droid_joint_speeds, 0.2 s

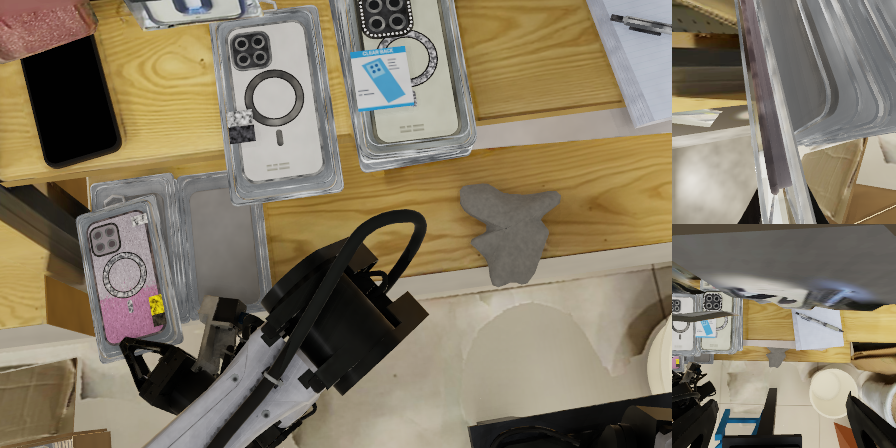R joints -14 77 98 -84 -5 -12, 272 -282 311, 47 -2 -88, -1 -100 2, 92. L joints -57 181 55 1 -68 -36, 194 220 -225, 67 68 -31, -21 -22 -95, 18. Camera 94 -3 698, 22 -4 -97, -17 -99 0

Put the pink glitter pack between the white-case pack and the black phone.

[0.00, 0.00, 0.00, 0.00, 0.00, 0.00, 0.00, 0.12, -0.47, -0.43, 0.22, -0.07, 0.22, 1.00]
